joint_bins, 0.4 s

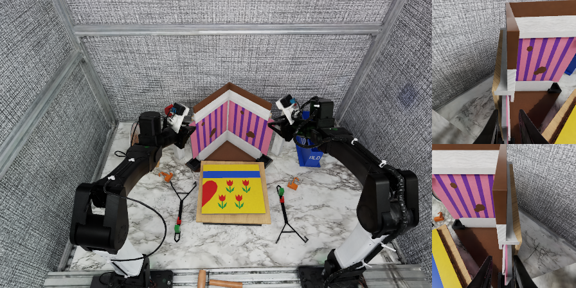R joints 6 98 77 -11 -38 -20, 471 -155 256, 61 68 -40, 74 -67 -1, 25. L joints -7 93 64 8 33 12, 461 151 253, 70 -64 -30, -68 -74 -1, 24. Camera -151 66 873, 65 -1 -76, -2 -100 0

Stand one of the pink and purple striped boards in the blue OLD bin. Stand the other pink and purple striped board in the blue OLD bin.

128 128 129 128 128 128 65 128 128 128 128 128 128 62
